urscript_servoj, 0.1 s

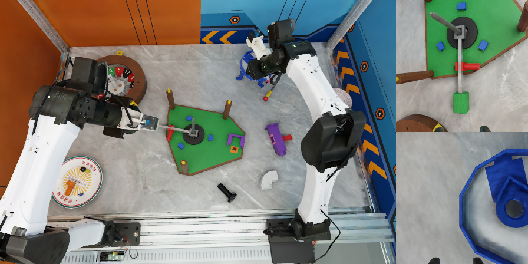R joints 9 128 118 -53 -11 -11, 532 -190 135, 41 26 -88, 41 -91 -7, 24. L joints -13 86 90 -75 25 91, 292 170 249, 19 -47 -86, -92 23 -33, 27. Camera 33 21 837, 36 -1 -93, -3 -100 0
servoj([0.1556, 2.2385, 2.0600, -0.9273, -0.1973, -0.1972]) # right
rq_move(189) # right
servoj([-0.2220, 1.5051, 1.5722, -1.3173, 0.4343, 1.5954]) # left
rq_move(182) # left

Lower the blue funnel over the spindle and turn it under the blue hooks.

servoj([0.1662, 2.2649, 2.0845, -0.8763, -0.1624, -0.1756]) # right
rq_move(187) # right
servoj([-0.0124, 1.3450, 1.4152, -1.3133, 0.6688, 1.4480]) # left
rq_move(183) # left
